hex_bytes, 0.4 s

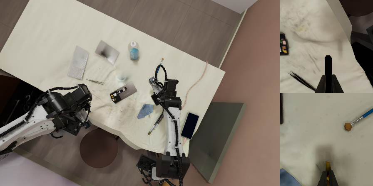R 102 817 41, -21 95 23, 84 6 54, 4. L -287 735 -40, 6 99 -13, -87 -1 -50, 9. Camera 865, 0 100 5, 100 0 0

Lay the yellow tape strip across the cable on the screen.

92A60D8598007FA808FFF800800800800800800FFF
